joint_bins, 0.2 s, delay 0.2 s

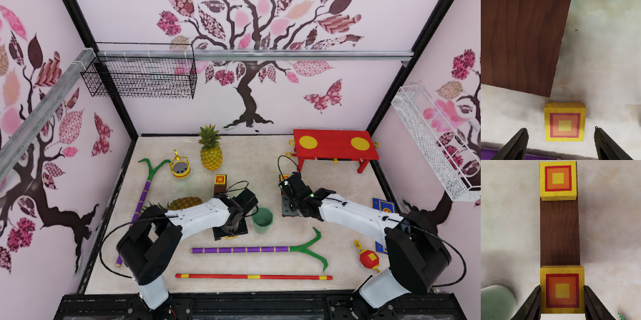R joints 35 91 56 -29 17 33, 322 -133 81, 51 0 -86, -1 -100 -1, 42. L joints -44 100 62 -46 -9 -57, 244 97 29, 18 3 -98, 21 -98 1, 68. Camera -118 65 880, 63 -1 -77, -1 -100 0

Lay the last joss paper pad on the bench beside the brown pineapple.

128 128 128 128 128 128 101 128 128 128 128 128 128 190
